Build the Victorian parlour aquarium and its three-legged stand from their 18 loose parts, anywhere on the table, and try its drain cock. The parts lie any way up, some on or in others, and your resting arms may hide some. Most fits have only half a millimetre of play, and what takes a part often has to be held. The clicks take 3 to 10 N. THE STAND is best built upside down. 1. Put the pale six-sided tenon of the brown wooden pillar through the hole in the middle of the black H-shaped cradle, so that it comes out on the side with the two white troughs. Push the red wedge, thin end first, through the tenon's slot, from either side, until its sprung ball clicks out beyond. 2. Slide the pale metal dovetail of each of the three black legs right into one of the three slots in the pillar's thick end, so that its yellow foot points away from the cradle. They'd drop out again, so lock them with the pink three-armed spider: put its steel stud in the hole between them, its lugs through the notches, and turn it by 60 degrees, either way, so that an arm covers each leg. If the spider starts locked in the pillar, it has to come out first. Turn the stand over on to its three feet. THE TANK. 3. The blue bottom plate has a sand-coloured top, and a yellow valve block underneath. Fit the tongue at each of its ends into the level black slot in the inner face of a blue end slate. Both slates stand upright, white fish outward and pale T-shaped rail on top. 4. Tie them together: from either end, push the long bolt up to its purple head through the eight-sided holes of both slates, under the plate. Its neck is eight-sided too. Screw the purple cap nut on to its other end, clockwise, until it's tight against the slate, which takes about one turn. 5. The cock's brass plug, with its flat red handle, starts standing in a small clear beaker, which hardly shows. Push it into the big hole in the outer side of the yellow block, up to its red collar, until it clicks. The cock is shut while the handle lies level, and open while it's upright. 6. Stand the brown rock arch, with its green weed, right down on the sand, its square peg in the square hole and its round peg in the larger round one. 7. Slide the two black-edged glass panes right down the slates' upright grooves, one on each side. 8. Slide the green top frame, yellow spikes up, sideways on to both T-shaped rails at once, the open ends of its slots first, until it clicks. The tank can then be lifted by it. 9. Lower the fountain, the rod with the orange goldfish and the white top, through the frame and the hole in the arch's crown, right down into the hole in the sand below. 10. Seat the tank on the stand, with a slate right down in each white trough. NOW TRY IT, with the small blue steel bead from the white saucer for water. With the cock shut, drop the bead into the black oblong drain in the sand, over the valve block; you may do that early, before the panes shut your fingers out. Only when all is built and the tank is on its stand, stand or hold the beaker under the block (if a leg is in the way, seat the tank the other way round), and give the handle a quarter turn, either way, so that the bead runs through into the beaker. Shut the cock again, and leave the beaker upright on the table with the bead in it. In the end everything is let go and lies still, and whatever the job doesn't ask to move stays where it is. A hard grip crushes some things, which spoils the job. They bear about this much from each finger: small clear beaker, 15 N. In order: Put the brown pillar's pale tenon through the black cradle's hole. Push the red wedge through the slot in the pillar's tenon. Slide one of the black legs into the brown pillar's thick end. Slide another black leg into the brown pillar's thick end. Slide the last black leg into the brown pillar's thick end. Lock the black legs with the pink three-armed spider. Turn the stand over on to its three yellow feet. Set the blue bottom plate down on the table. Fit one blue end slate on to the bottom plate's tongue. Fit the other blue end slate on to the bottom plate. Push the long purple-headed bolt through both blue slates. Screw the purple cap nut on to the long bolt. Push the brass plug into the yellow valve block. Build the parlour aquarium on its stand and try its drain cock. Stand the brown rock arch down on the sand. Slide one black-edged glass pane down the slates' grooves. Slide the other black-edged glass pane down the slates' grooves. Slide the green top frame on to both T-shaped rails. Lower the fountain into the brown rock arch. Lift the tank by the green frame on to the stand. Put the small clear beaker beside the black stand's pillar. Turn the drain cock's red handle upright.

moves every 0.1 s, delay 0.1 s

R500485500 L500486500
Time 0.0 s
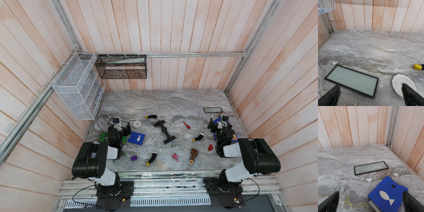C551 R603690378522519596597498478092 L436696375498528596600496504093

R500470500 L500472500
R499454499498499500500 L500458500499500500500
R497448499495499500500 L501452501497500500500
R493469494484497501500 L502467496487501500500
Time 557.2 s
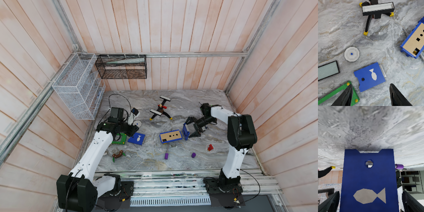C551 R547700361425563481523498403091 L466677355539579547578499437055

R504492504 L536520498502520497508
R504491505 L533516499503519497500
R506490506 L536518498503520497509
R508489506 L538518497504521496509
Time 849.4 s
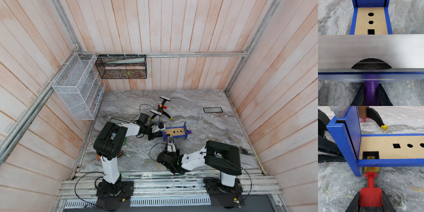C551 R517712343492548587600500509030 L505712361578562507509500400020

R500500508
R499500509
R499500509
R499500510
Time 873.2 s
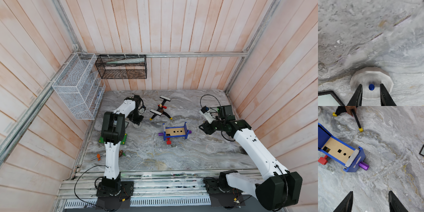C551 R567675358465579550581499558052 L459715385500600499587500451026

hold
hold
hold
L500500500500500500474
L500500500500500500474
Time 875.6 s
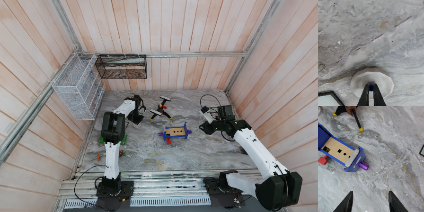C551 R568675358466580550582499558052 L459715385500600499587500451008

R534497493493513496500 L500483500
R531494494494512495500 L501473501
R526495493495510495500 L500465500
R518496494496507496500 L501455500503500500494
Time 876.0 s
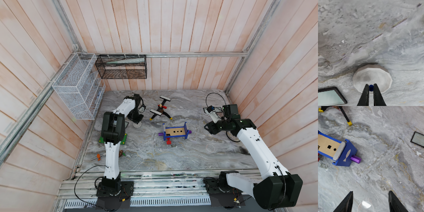C551 R577674357473583548588500548052 L459712386500600499587500451008

R511497496497504497500 L501448499505500499494
R505497497499502498500 L500448498505500499494
R504497499 L501440498508500499494
R504497500 L502435498511500498494
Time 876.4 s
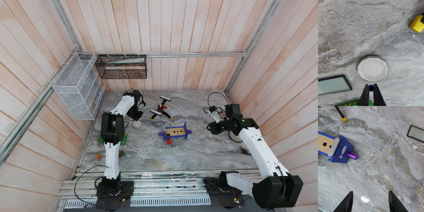C551 R579674356476585547589500545052 L459701387500600501587500451008

R504497500 L502433497512500498494
R504497500 L502444496511500498494
R504497500 L513449494510497499494
R504497499 L522454490509494499494
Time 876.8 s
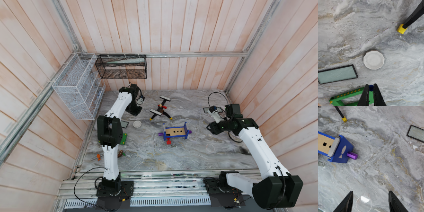C551 R579674356476585547589500545052 L459689387501600509587503451008

R503497500 L530452489509491499494
R502496500 L525458491509493499494
R501496500 L528465489508490499494
R501496500 L531473487506487500494
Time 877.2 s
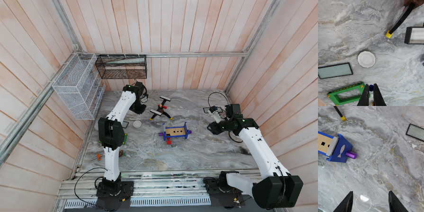C551 R580674356477586546590500545052 L468681385500599514589506455008

R501497500 L537477486505484500494
R500497500 L532479489505487500494
R501497500 L532485487504486500494
R501496500 L531492485503484501494
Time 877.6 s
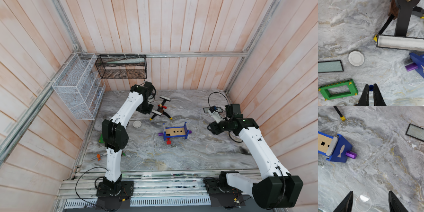C551 R580674356477586546590500544052 L480676381498598518593508463008

R500496500 L535495484503482501494
R500496500 L529496487503485501494
R500496501 L530495485504485501494
R500496501 L529494483505484501494
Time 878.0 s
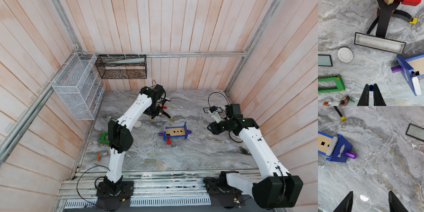C551 R580675356477586546590500544052 L491677376495598519596510474008

R500497500 L533493481506483501494
R500497500 L527494485505486500494
R500497500 L527495482506486500494
R500497500 L526496480506485500494
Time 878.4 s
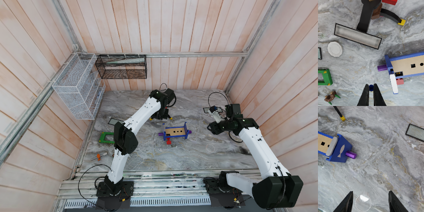C551 R580674356477586546590499544052 L502676370492597522598512485008

R500497500 L529495477507483500494
R500497500 L524495481506486500494
R500497500 L523502481506487501494
R500497500 L521509481505486503494
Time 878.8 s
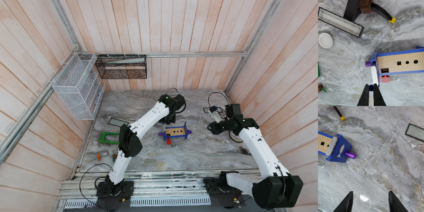C551 R580674356478586547590499544052 L510677364490596525599512494008

R500497500 L524515479505486504494
R500498500 L517512485504489503494
L510517489501492505494
L501518496499493505494
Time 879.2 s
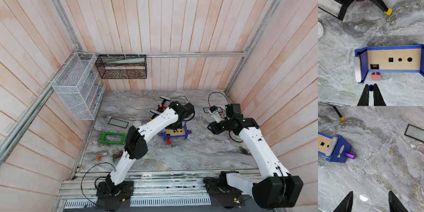C551 R580674356478586547590499544052 L519683357484595526599515503008

L497523500498494507494
L497523499498495507494
L496518499499497506494
L496511499499497504494
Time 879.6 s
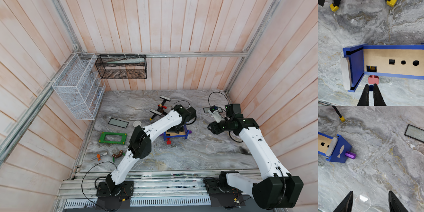C551 R580674356478585547590499544052 L519692358478595521598521506008

L495509498500498504494
L495510498499498504494
L495511498499498504494
L495511499499498504494
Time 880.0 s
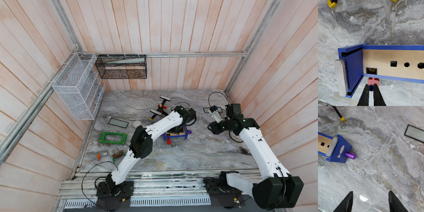C551 R580674356478585547590499544052 L519694357477595520597523506008

L495511499499498504494
L495510498499498504494
L495508498499498504494
L495505498500498503494
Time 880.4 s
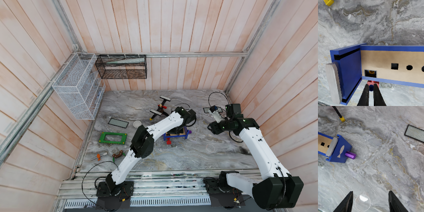C551 R580674356478585547590499544052 L519697357475595519597524506008

L495502498500498503494
L495500498
L495500499
L495500499
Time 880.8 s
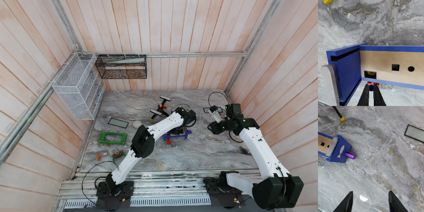C551 R580674356478585547590499544052 L519698357475595518597525506008

L495500499
L495499499
L495499499
L495499499
L495499499
L495499499
L495499499
L495499499
L496499499
L497499499
L498499500
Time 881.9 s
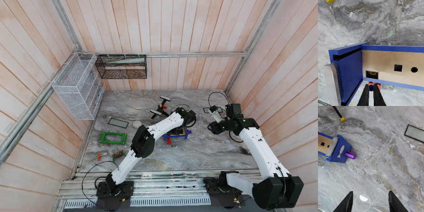C551 R580674356478585547590499544052 L518698357473594518596526507008

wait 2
L499503500
L498506500
L497509501
L498510502
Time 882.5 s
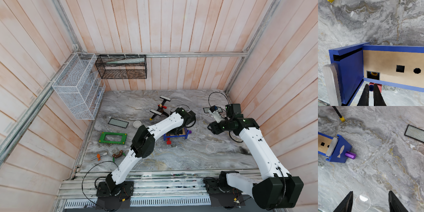C551 R580674356478585547590499544052 L517700357471594517596528507008

L500508503501501498494
L500507503502501497494
L501503503502501497494
L502499504502502496494
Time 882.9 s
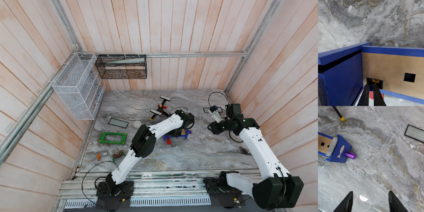C551 R580674356478585547590499544052 L515704357469594517595530508008

L503498503501502495494
L503499502501502495494
L503499502501501496494
L503498502501501496494
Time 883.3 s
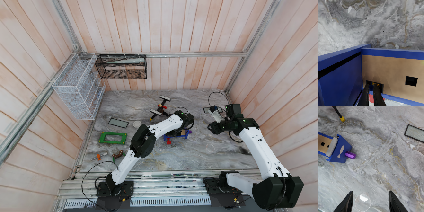C551 R580674356478585547590499544052 L515705357470594518595529508008

L503498502501501497494
L503498502501501497494
L503498502500501497494
L503498502500501497494
L503498502501501497494
L503498502501501497494
L503498502500501497494
L503498502500501497494
L503498502501501497494
L503498502501501497494
L503498502500501497494
L503498502500501497494
L503498502501501497494
L503498502501501497494
L503498502500501497494
L503498502500501497494
L503498502500501497494
L503498502501501497494
L503498502501501497494
L503498502500501497494
L502498501500501497494
L502498501500501497494
L503498502500501497494
L502498501500501497494
L502498501500501497494
L502498502500501497494
L502498501500501497494
L502498501500501497494
L502498501500501497494
L502498501500501497494
L502498501500501497494
L502498501
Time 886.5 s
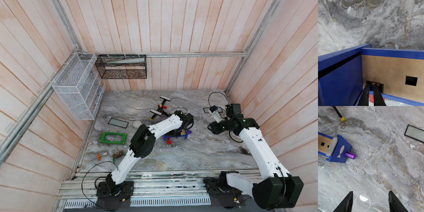C551 R580674356478585547590499544052 L515705357471594518596528507008

L502498501
L502498501
L502498501
L500501501501500500514
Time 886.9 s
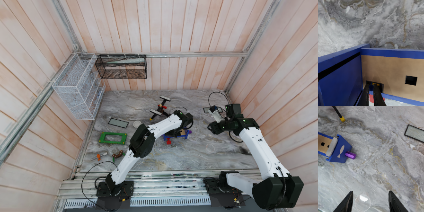C551 R580674356478585547590499544052 L515705357472594517596527506008

L498503501501499502513
L498504501501499502510
L501505500
L501505500
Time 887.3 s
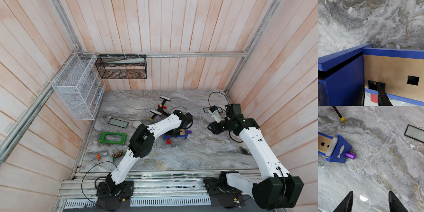C551 R580674356478585547590499544052 L515704357472594517596528507019

L501505500
L500505500
L501505500
L501505500
L501505500
L501505500
L501505500
L500505500
L500505500
L500505500
L500505500
L502499499
L504493498
L505485497
L507478498
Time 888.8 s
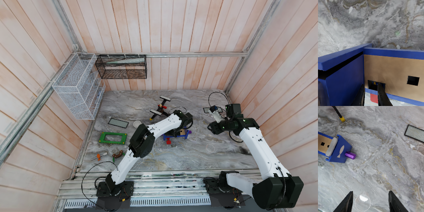C551 R580674356478585547590499544052 L515704358471594517596528508019

L506471496502501499500
L503469493502501499500
L500470493503501498500
L501466495505501496500
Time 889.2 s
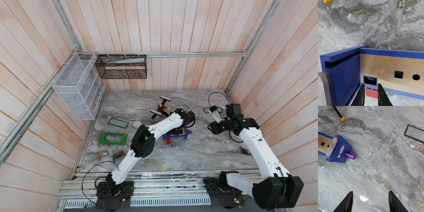C551 R580674356478585547590499544052 L518700358473594520596526509019

L502461498507501493500
L502456499509501491500
L502454499510501490500
L503455499510501490500
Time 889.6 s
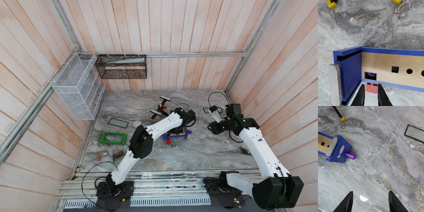C551 R580674356478585547590499544052 L519694359478594525598520510019

L504451499512501488505
L504446499514501486505
L503436499517501483505
L503427500520501480500
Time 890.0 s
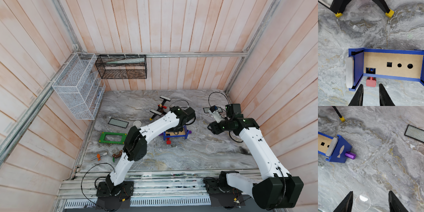C551 R580674356478585547590499544052 L519684359487593534599509511025

L496423501521501478505
L489424502522500478500
L477445508515500485500
L469465513509499492500
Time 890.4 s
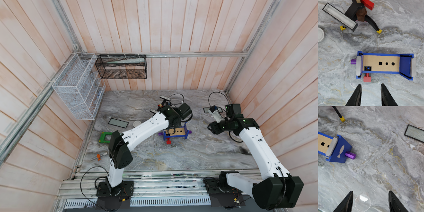C551 R580674356478585547590499544052 L516666357504586550599489511029

L464484518504500498500
L462500515499501503500
L465504510495503504500
L468504506494504503500
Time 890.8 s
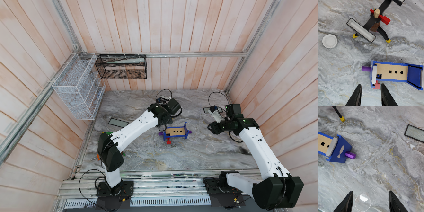C551 R580674356478585547590499544052 L502669364497587549598494517029

L479497502496504501500
L476501498494505501500
L473502496492504501500
L466507495490504503500
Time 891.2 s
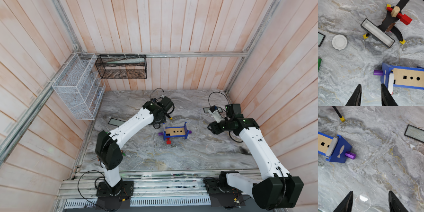C551 R580674356478585547590499544052 L494673366493590543598499518029

L474501496492503501500
L475501492492504501505
L473503490490504501505
L465509488488504501500
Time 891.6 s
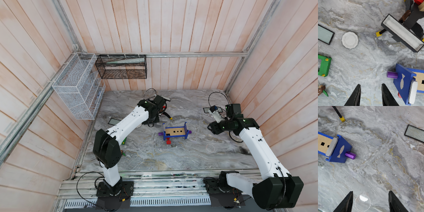C551 R580674356478585547590499544052 L484679367488594533598506519033

L473502490491503500500
L474502487490504499500
L474501485489504498500
L468506482487503498500
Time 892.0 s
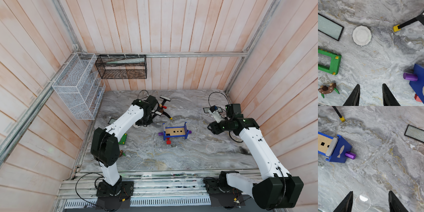C551 R580674356478585547590499544052 L473684365485596522598511519033

L474502485490503498500
L476501482489503497500
L476501479488503496500
L470505475486502495500
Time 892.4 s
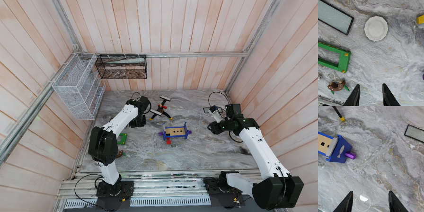C551 R580674356478585547590499544052 L463689363484598510597514520033

L477501479489502496500
L479500476489503494500
L480500474488503493500
L474504468485502492500
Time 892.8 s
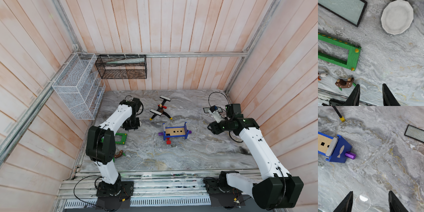C551 R580674356478585547590499544052 L453694358486599497597514520033

L480499474489501493500
L484498471489501491506
L485499468488501489506
L483500464486500488500
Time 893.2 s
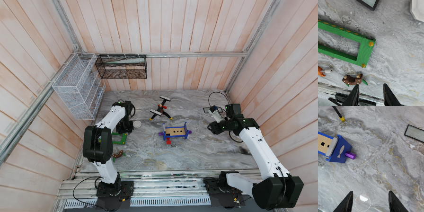C551 R580674356478585547590499544052 L445698351491598485597512522039

L483500463486499488500
L489498465488500487500
L495497468490500487500
L498495472492500488500
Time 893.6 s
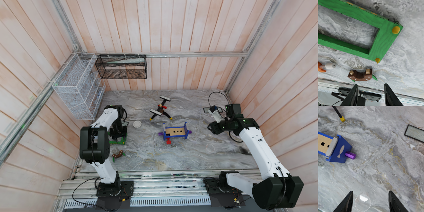C551 R580674356478585547590499544052 L437701342500596472596508526039

L501492479494501490500
L505494483496502492500
L507495486498502494500
L508497486498501494500
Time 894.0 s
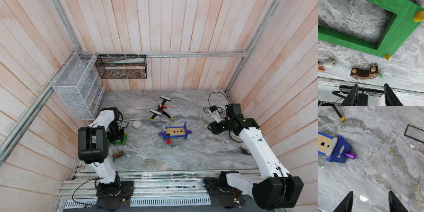C551 R580674356478585547590499544052 L435703339504595468596505526039

L507497490500501495500
L506497493501501495500
L506498493501501495500
L506497494501500495500
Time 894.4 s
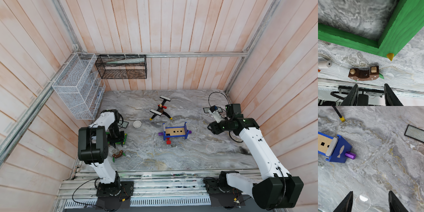C551 R580674356478585547590499544052 L436705336505594466597505525039

L506494495501500496500
L506491496501500496500
L506490497501500496500
L506490496500500496500
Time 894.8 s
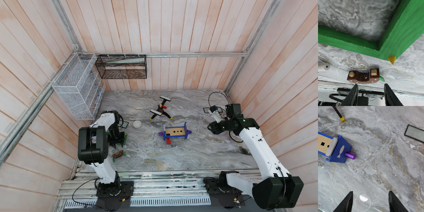C551 R580674356478585547590499544052 L436707336505594466597504525039

L506490496500500496500
L506489495500500496500
L506490495500500496500
L506490496500500496500
L506490496500500496500
L506489495500500496500
L506489495500500496500
L506489495500500496500
L506490495500500496500
L506490495500500496500
L505490495500500496500
L504492495499501496500
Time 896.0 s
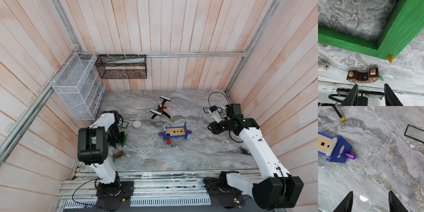C551 R580674356478585547590499544052 L436706336506594468597503526039

L504492494499501497500
L504492494499501497500
L504492494498500497500
L504492494498500497500
L504492494498500497500
L504492495498500497500
L504493495498500497500
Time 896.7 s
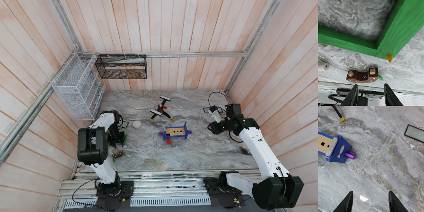C551 R580674356478585547590499544052 L437706336507594467597502526039

L503493496
L502494497
L502494498
L502494498
L502494498
L502494498
L502494498
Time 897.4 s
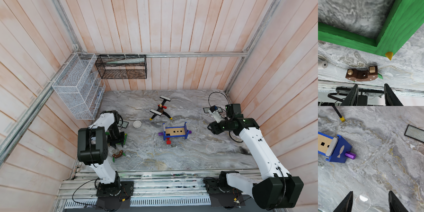C551 R580674356478585547590499544052 L437706335507594466597502526039

L502494499
L502495500
L501497501
L501498502
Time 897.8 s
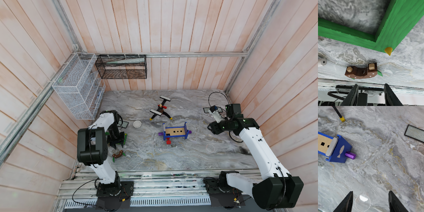C551 R580674356478585547590499544052 L437705334508593466597501526039

L500498502
L500498502
L501505500
L502511498
L502516497
L503519496
L502517499
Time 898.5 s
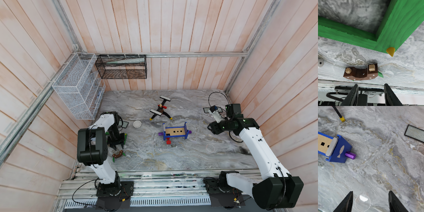C551 R580674356478585547590499544052 L437707332509593464597501526039

L502513501
L502512502
L502512501
L502513499
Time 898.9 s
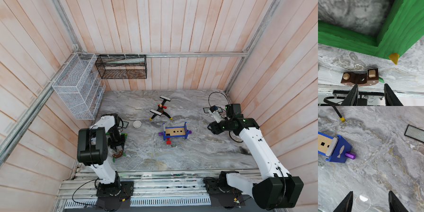C551 R580674356478585547590499544052 L438710332509594466597500526039

L502514498
L503513499
L502511499
L502508500
